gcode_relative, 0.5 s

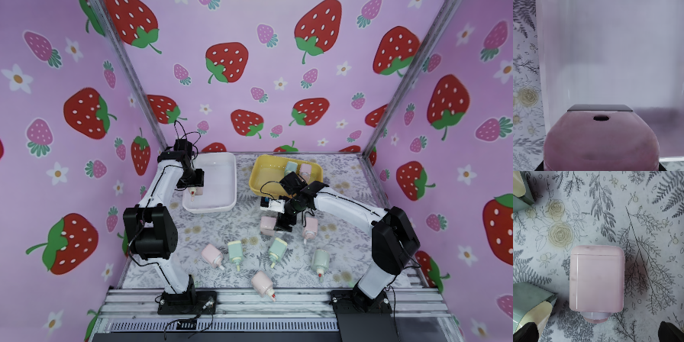R 276 -26 120, 6 44 -89, 98 -17 -2, 88. L 409 323 175, 30 3 -95, 7 -100 0, 55. Camera -115 57 889, 64 0 -77, 0 -100 -1

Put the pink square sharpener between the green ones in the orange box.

T1 G91 G1 X0.1 Y0.5 Z0.1 A0.0 B0.0 C0.0 S87.9
T2 G91 G1 X20.3 Y2.2 Z-3.8 A0.1 B0.1 C0.3 S43.8
